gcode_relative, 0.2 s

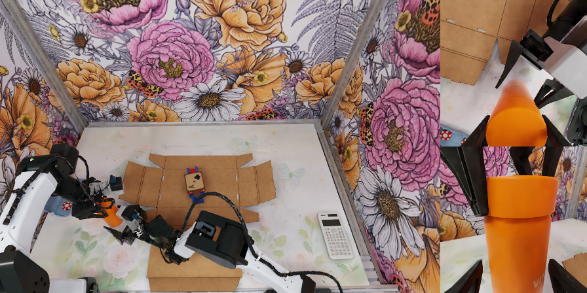R 236 271 108, 38 92 11, 93 -38 -1, 72. L 238 280 181, 7 -31 -95, -96 -27 1, 52. Camera -119 -69 897, 63 -1 -77, -2 -100 0

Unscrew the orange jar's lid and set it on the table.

T1 G91 G1 X0.7 Y0.0 Z0.4 A0.0 B0.0 C0.0 S72.5
T2 G91 G1 X0.0 Y0.0 Z0.0 A0.0 B0.0 C0.0 S44.8
